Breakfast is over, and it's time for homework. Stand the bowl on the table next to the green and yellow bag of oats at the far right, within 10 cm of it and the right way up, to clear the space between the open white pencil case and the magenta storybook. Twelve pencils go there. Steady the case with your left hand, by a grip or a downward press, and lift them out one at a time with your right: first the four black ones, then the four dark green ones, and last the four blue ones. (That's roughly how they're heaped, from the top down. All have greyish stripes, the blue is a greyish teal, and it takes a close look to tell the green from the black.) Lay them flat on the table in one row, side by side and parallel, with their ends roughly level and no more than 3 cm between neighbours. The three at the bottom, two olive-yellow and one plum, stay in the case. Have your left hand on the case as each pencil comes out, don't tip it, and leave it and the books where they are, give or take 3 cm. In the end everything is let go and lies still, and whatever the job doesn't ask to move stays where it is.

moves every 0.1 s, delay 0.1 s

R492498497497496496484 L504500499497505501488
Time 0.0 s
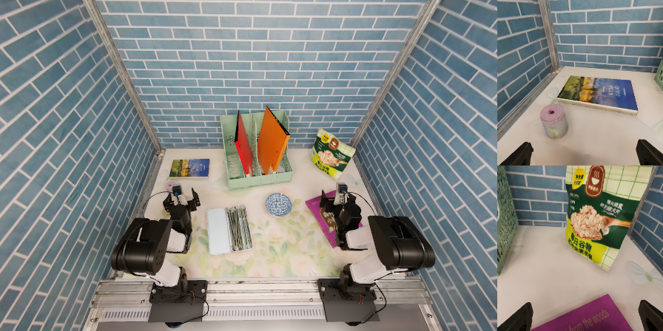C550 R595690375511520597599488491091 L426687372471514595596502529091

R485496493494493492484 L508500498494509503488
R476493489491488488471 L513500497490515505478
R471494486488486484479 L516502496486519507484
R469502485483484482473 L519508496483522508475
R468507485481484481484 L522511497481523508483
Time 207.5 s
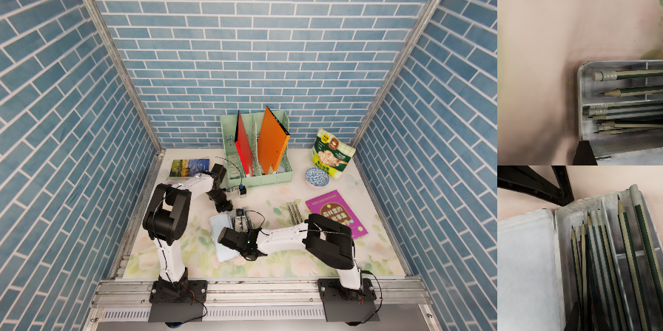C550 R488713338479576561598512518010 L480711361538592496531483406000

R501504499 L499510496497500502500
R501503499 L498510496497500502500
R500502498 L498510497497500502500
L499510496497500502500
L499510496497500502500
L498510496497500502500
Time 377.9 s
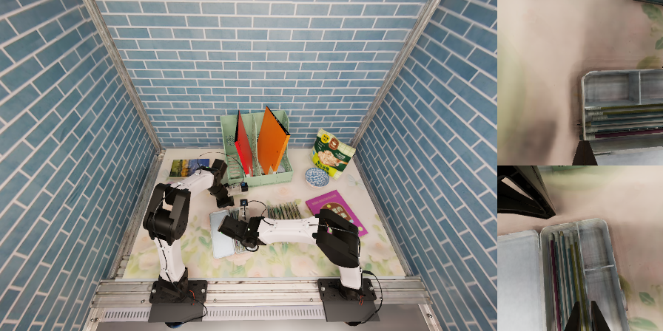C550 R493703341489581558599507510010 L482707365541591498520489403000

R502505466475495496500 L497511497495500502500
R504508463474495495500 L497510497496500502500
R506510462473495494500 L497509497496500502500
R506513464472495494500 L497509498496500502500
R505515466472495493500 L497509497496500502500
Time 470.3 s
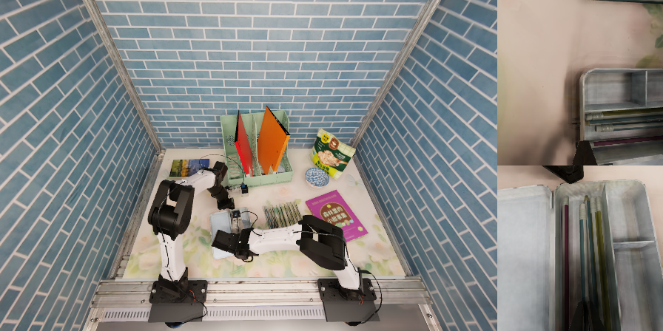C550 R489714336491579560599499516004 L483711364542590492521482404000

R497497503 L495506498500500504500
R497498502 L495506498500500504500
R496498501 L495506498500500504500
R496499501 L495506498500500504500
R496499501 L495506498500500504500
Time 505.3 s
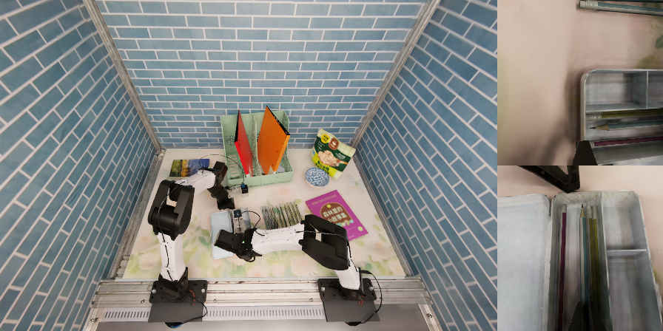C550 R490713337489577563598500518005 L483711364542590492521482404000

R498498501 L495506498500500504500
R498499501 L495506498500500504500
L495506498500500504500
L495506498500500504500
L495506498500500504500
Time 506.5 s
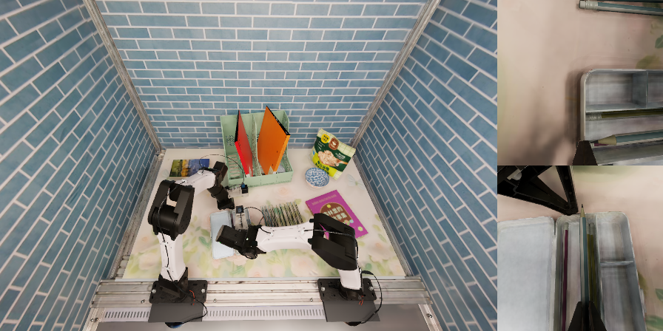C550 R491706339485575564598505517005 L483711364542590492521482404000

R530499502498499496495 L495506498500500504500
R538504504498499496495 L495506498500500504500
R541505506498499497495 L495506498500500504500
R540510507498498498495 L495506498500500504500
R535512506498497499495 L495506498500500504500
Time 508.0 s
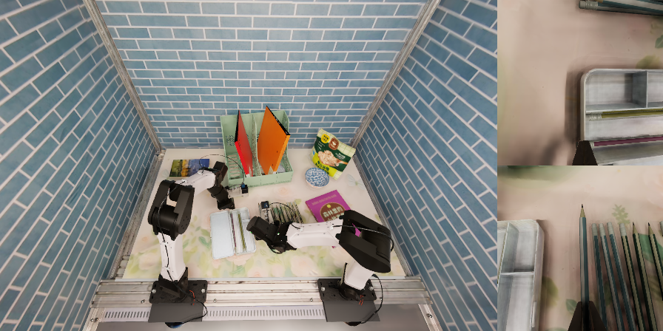C550 R516709345488574566599502516005 L483711364542590492521482404000

R503525494496498498495 L495506498500500504500
R503526494496498497495 L495506498500500504500
R502523494496498497495 L495506498500500504500
R501519495496498498495 L495506498500500504500
R502517495496498498495 L495506498500500504500
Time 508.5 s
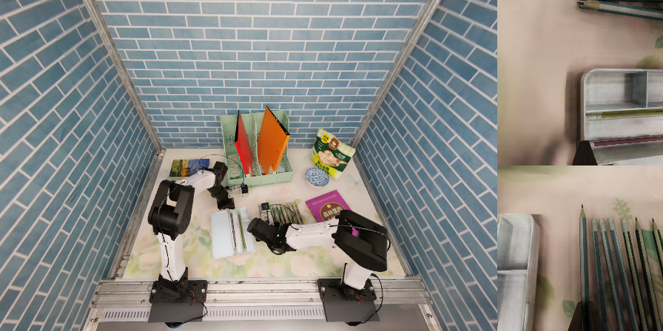C550 R516712345487574566599502516005 L483711364542590492521482404000

R502517494496498498495 L495506498500500504500
R503518494496499497495 L495506498500500504500
R502517493496499497495 L495506498500500504500
R502515494496499497495 L495506498500500504500
R502509495497499499495 L495506498500500504500
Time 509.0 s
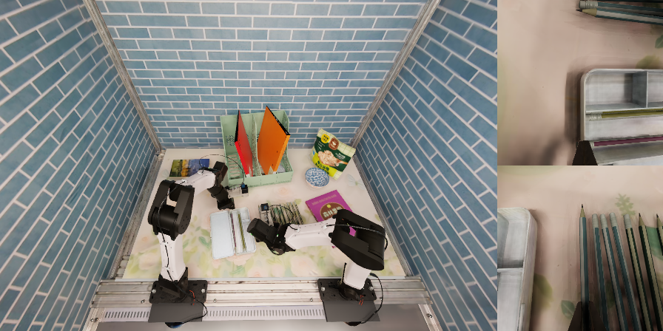C550 R516715344488576564599500517005 L483711364542590492521482404000

R500504497 L495506498500500504500
R500502498 L495506498500500504500
L495506498500500504500
L495506498500500504500
L495506498500500504500
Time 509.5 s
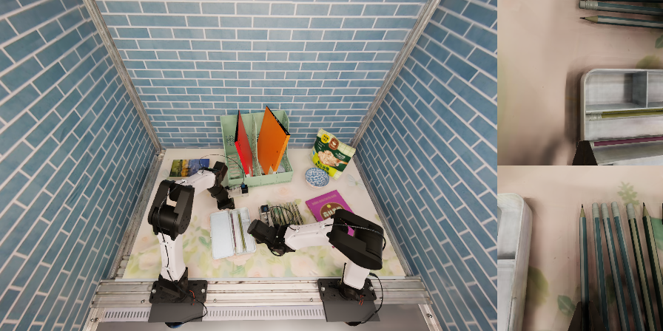C550 R516716344488577563598501518005 L483711364542590492521482404000

R499500501 L495506498500500504500
R499501501 L495506498500500504500
R499501501 L495506498500500504500
L495506498500500504500
R499499501501500501514 L495506498500500504500
R499499501501500500505 L495506498500500504500
L495506498500500504500
L495506498500500504500
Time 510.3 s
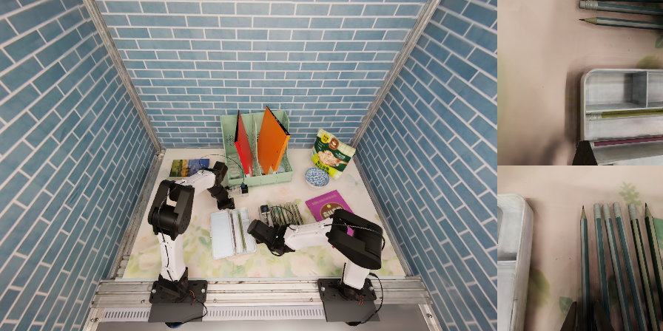C550 R516717344488577563598501518011 L483711364542590492521482404000

L495506498500500504500
L495506498500500504500
L495506498500500504500
R500498501 L495506498500500504500
R500497501 L495506498500500504500
R500494501501500501500 L495506498500500504500
R500491501 L495506498500500504500
R499485501501501503500 L495506498500500504500
R498479501502500504500 L495506498500500504500
R496471503503500507500 L495506498500500504500
R494465503504500509500 L495506498500500504500
R494464503505500509500 L495506498500500504500
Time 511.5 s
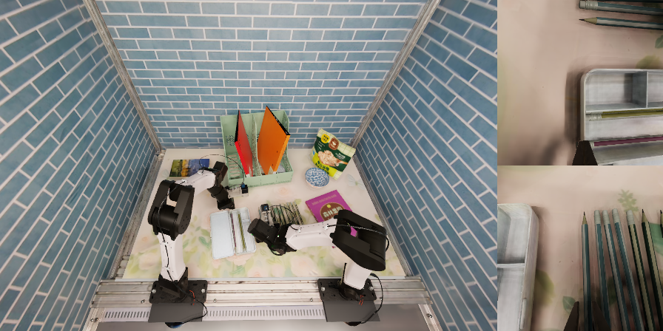C550 R515712344484575565598505518010 L483711364542590492521482404000

R495466502504500509500 L495506498500500504500
R496469502504500508500 L495506498500500504500
R497472502504500507500 L495506498500500504500
R498479501503500505500 L495506498500500504500
R500485501502500503500 L495506498500500504500
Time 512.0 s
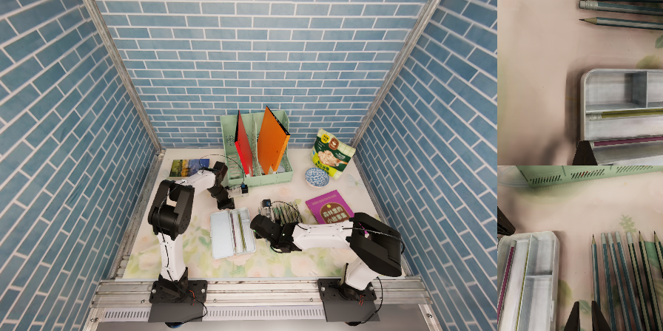C550 R513703345478570568598513518010 L483711364542590492521482404000

R501489500 L495506498500500504500
R500490500 L495506498500500504500
R500490500 L495506498500500504500
R501490501 L495506498500500504500
R501491501 L495506498500500504500
R501494500 L495506498500500504500
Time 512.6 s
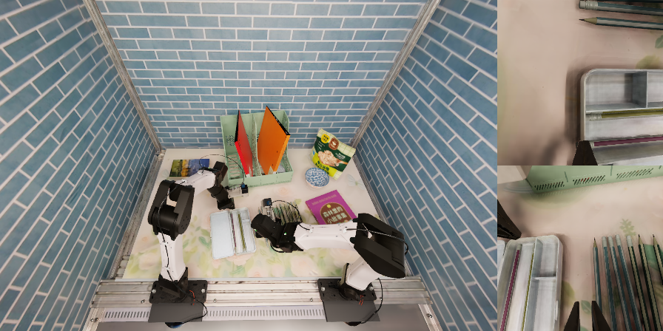C550 R513701345477569568597515518010 L483711364542590492521482404000

L495506498500500504500
L495506498500500504500
L495506498500500504500
L495506498500500504500
L495506498500500504500
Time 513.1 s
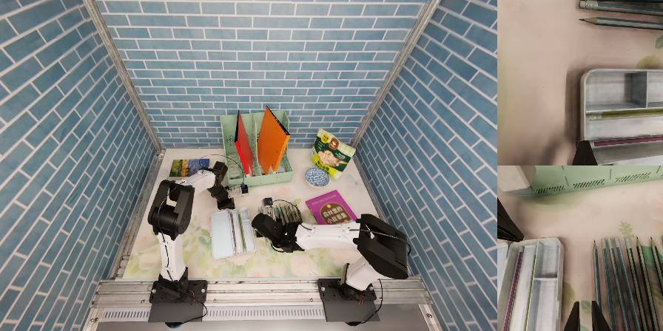C550 R514700345477569569597514518010 L483711364542590492521482404000

R501509510497500498520 L495506498500500504500
R503517519495500496520 L495506498500500504500
R501516518495500496511 L495506498500500504500
R498520517494498495500 L495506498500500504500
R494518514494497496500 L495506498500500504500
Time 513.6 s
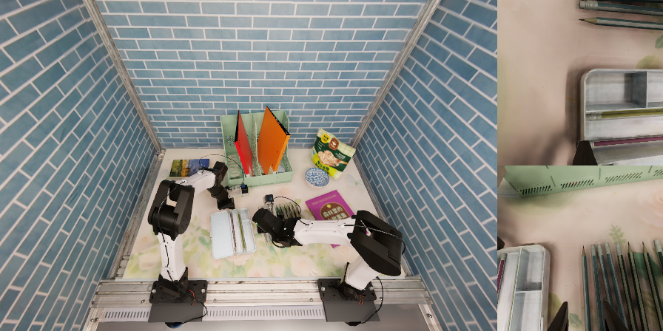C550 R516704351482572567598510515029 L483711364542590492521482404000

R494519515493496496500 L495506498500500504500
R496516511494497497500 L495506498500500504500
R496516506495497499500 L495506498500500504500
R494516503496497499500 L495506498500500504500
R494517504496498500500 L495506498500500504500
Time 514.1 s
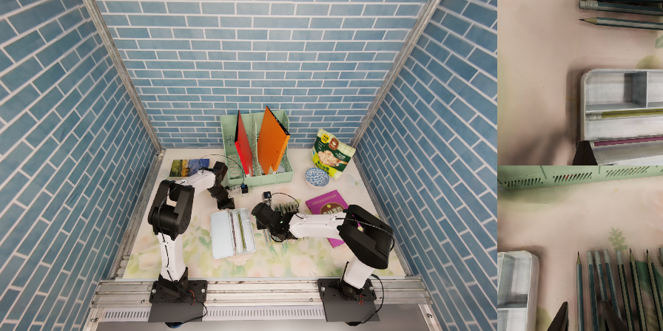C550 R517708354484576564598507516029 L483711364542590492521482404000

R494514504497498501500 L495506498500500504500
R492511504 L495506498500500504500
R491510503499498502500 L495506498500500504500
R492514502 L495506498500500504500
R494516502 L495506498500500504500
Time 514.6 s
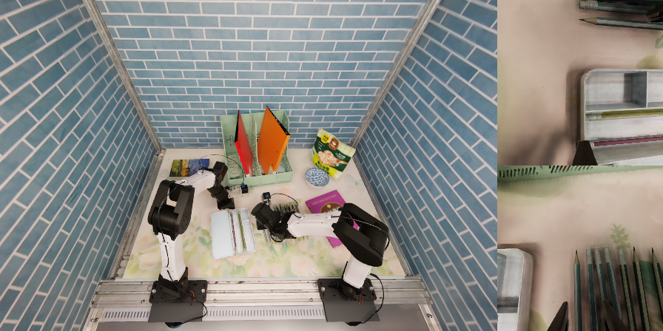C550 R517711355485576563598506517029 L483711364542590492521482404000

R494514501 L495506498500500504500
R495511501 L495506498500500504500
R496510500 L495506498500500504500
R497510500 L495506498500500504500
R497510499 L495506498500500504500
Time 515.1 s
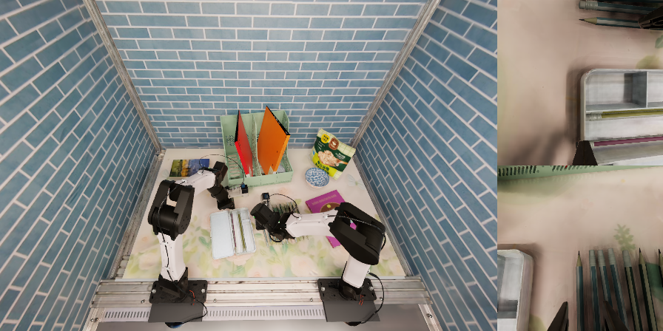C550 R516712356484576563598507517029 L483711364542590492521482404000

R498510499 L495506498500500504500
R498509499 L495506498500500504500
R499506500 L495506498500500504500
R500503500 L495506498500500504500
L495506498500500504500
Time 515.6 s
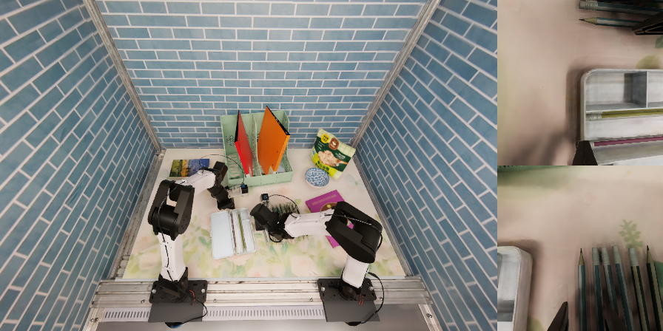C550 R515714356483577561598507518029 L483711364542590492521482404000

L495506498500500504500
L495506498500500504500
L495506498500500504500
L495506498500500504500
R501503499 L495506498500500504500
R502505498499501498500 L495506498500500504500
R502506498 L495506498500500504500
R502506499 L495506498500501504500
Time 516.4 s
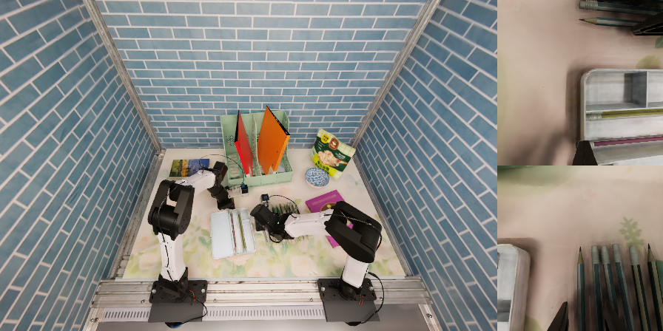C550 R516716355484578561598507518029 L483711364542590492521482404000

R502504499 L495506498500500504500
R501502499 L495506498500500504500
L495506498500500504500
L495506498500500504500
L495506498500500504500
L495506498500500504500
L495506498500500504500
L495506498500500504500
L495506498500500504500
L495506498500500504500
L495506498500500504500
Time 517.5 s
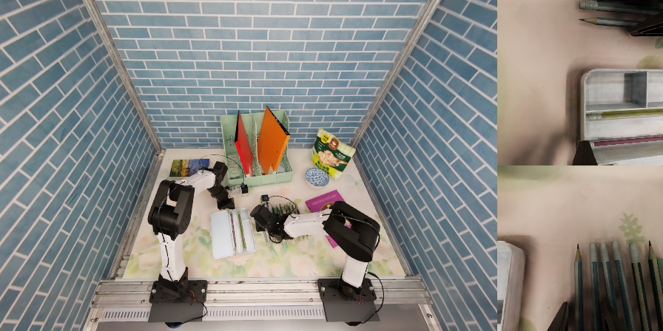C550 R516717355484578561598506517029 L483711364542590492521482404000

L495506498500500504500
L495506498500500504500
R501500500499500499507 L495506498500500504500
R501500500499500499507 L495506498500500504500
L495506498500500504500
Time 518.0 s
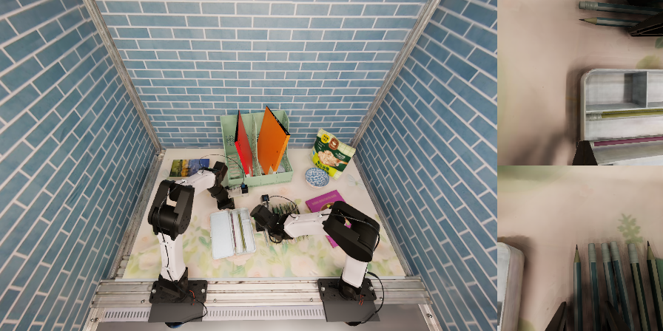C550 R516716355485578561598506517035 L483711364542590492521482404000

L495506498500500504500
L495506498500500504500
L495506498500500504500
R500500499499499499506 L495506498500500504500
R499500499500499500506 L495506498500500504500
L495506498500500504500
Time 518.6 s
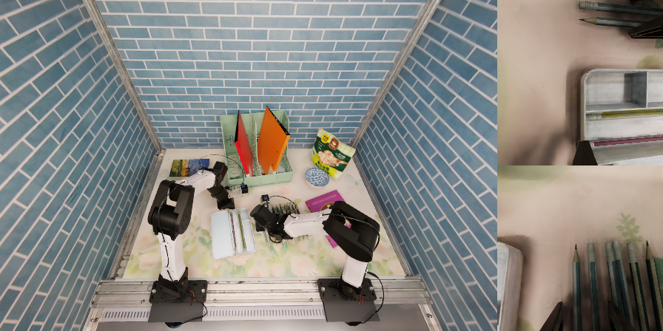C550 R516716355485578561598505517041 L483711364542590492521482404000

L495506498500500504500
L495506498500500504500
L495506498500500504500
R500500500500500500506 L495506498500501504500
R500500500500500500506 L495506498500500504500
L495506498500500504500
L495506498500500504500
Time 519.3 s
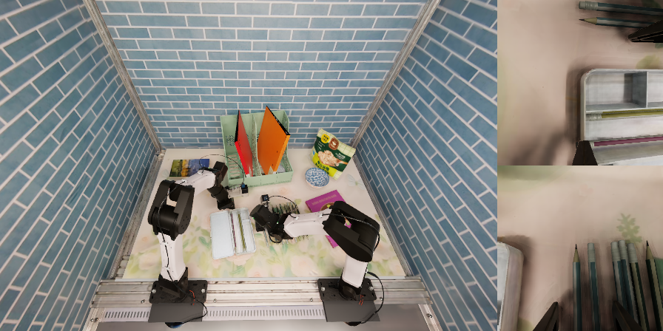C550 R516716355485578561598506517046 L483711364542590492521482404000

L495506498500500504500
L495506498500500504500
L495506498500500504500
L495506498500500504500
L495506498500500504500
L495506498500500504500
L495506498500500504500
L495506498500500504500
L495506498500500504500
L495506498500500504500
L495506498500500504500
L495506498500500504500
L495506498500500504500
L495506498500500504500
L495506498500500504500
R499497500500500501500 L495506498500500504500
R498493501501500502500 L495506498500500504500
R497487502502500504500 L495506498500500504500
R495480503503500505500 L495506498500500504500
R494472504504499507474 L495506498500501504500
R492463505506499509474 L495506498500501504500
R486461501505500510465 L495506498500500504500
R482464497504500509479 L495506498500500504500
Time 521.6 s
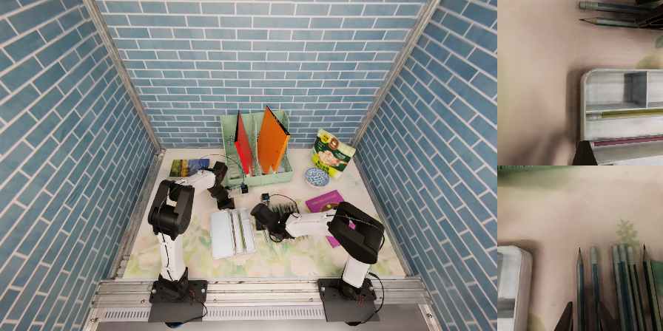C550 R515711355482576562598509518003 L483711364543590492521482404000

R475470490501501508493 L495506498500500504500
R466471486501501510500 L495506498500500504500
R459473483500502511500 L495506498500500504500
R459479482500504510500 L495506498500500504500
R468485487500505508500 L495506498500500504500
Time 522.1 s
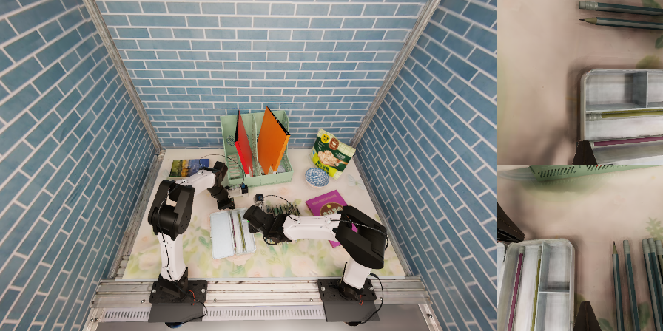C550 R503705348474576560596517520000 L483711364543590492521482404000

R470491486500505507500 L495506498500500504500
R473493487500505506500 L495506498500500504500
R474491490500505506500 L495506498500500504500
R474492491501504506500 L495506498500500504500
R479494494501505506500 L495506498500500504500
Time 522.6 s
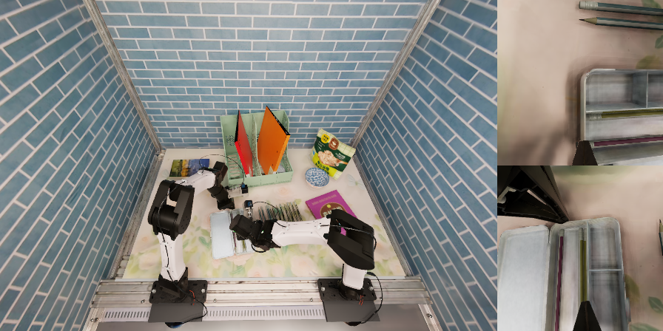C550 R492705340472577557596521519000 L483711364543590492521482404000

R481496496502505505500 L495506498500500504500
R483496497502504504500 L495506498500500504500
R485493499503504504500 L495506498500500504500
R487493501503503505500 L495506498500500504500
R489495502503503504500 L495506498500501504500
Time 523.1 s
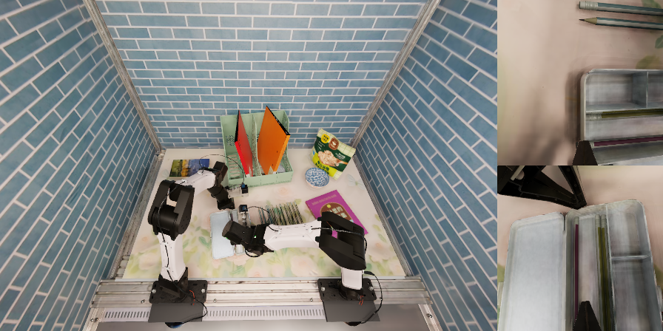C550 R488707337472577557596522517000 L483711364543590492521482404000

R490497503503503504500 L495506498500500504500
R489497503503503504500 L495506498500500504500
R488495503503503505500 L495506498500500504500
R487491504504503506500 L495506498500500504500
R488489506504503506500 L495506498500500504500
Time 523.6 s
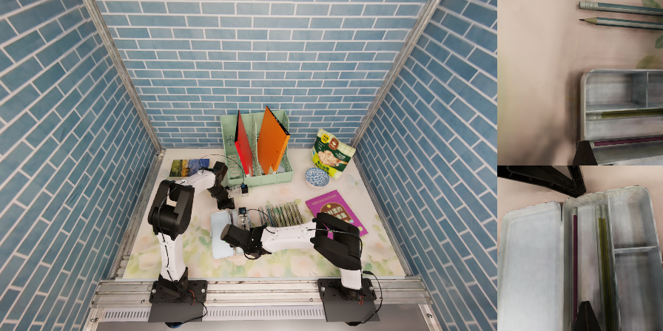C550 R488711336474578556596521516000 L483711364543590492521482404000

R488487506504502506500 L495506498500500504500
R489487507504502506500 L495506498500500504500
R489487506504502506500 L495506498500500504500
R489487506504502506500 L495506498500500504500
R491489505504502505500 L495506498500500504500
R494492504502501504500 L495506498500500504500
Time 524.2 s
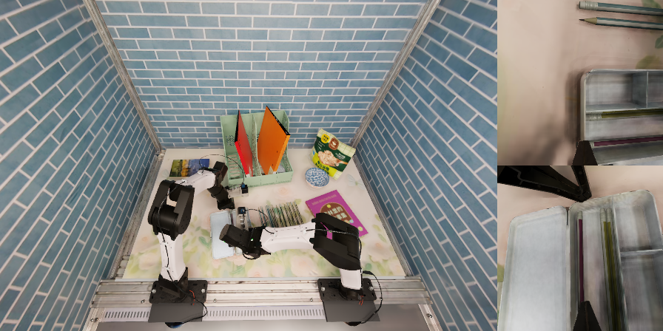C550 R485709337471576559596524516000 L483711364543590492521482404000

R497496502 L495506498500500504500
L495506498500500504500
L495506498500500504500
L495506498500500504500
L495506498500500504500
R500505501 L495506498500501504500
R498510501500500499500 L495506498500501504500
R498510500 L495506498500500504500
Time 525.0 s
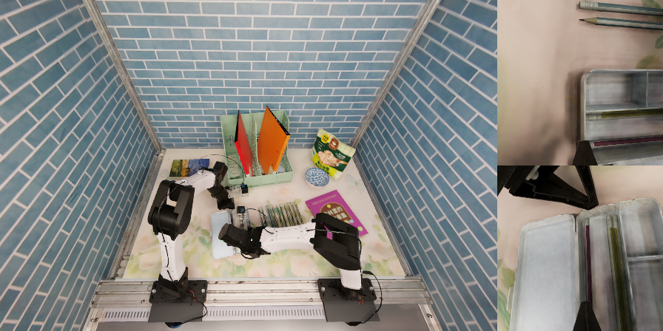C550 R484708337470574560595526516000 L483711364543590492521482404000

R500514500 L495506498500500504500
R501513500499500498500 L495506498500500504500
R502513500499500498500 L495506498500500504500
R503512499499500497500 L495506498500500504500
R503513499499500497500 L495506498500500504500
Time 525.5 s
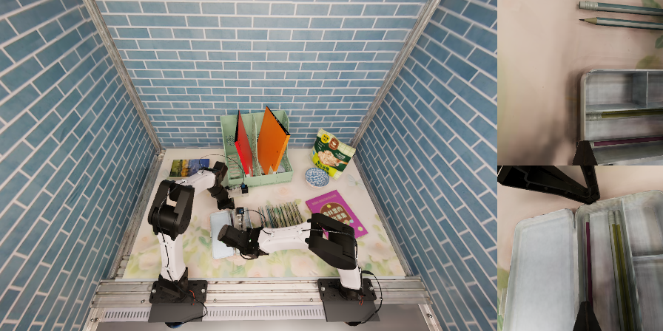C550 R484711337471575559596525516000 L483711364543590492521482404000

R503513499499500497500 L495506498500500504500
R504514499499500496500 L495506498500500504500
R503511499499500497500 L495506498500500504500
R503508499 L495506498500500504500
R502505500 L495506498500500504500
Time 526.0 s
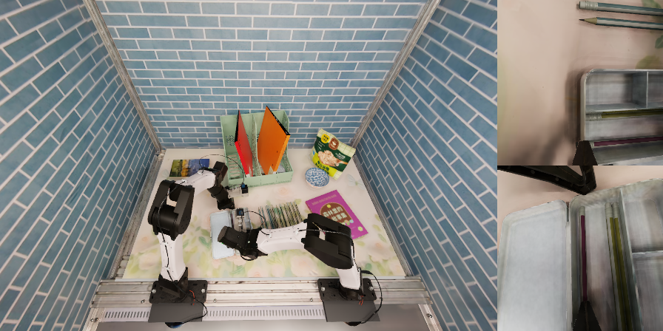C550 R484714337473576559596523515000 L483711364543590492521482404000

R502504500 L495506498500500504500
R502505500 L495506498500500504500
R502504499 L495506498500500504500
R502505499 L495506498500500504500
R502503499 L495506498500500504500
R502503500 L495506498500500504500
R501503499 L495506498500500504500
R501503499 L495506498500500504500
R501502499 L495506498500500504500
R501502499 L495506498500501504500
R501502499 L495506498500500504500
R501502499 L495506498500500504500
R501502499 L495506498500500504500
R501502499 L495506498500500504500
R501502499 L495506498500500504500
R502502497 L495506498500500504500
R503502495 L495506498500500504500
R504502494 L495506498500500504500
R504502492 L495506498500500504500
R505502491 L495506498500500504500
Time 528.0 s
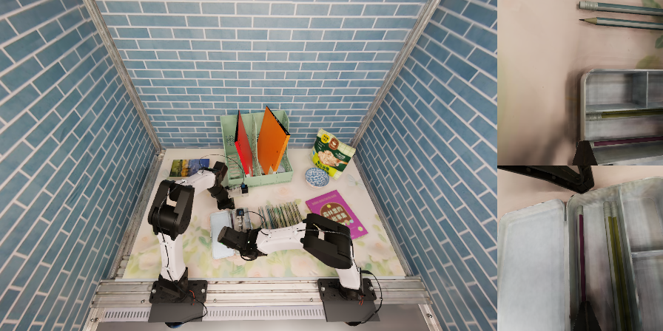C550 R485715337474576559596522514000 L483711364543590492521482404000

R505503491 L495506498500500504500
R505503491 L495506498500500504500
R505503492 L495506498500501504500
R505502493 L495506498500500504500
R505502493 L495506498500500504500
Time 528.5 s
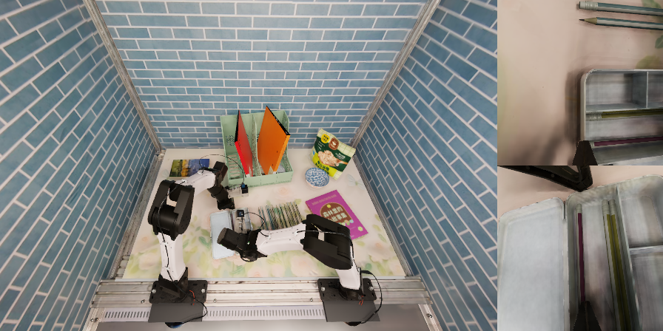C550 R485715337474576560597522514000 L483711364543590492521482404000

R505502493 L495506498500500504500
R504502493 L495506498500500504500
R504502493 L495506498500500504500
R503502494 L495506498500500504500
R503502496 L495506498500500504500
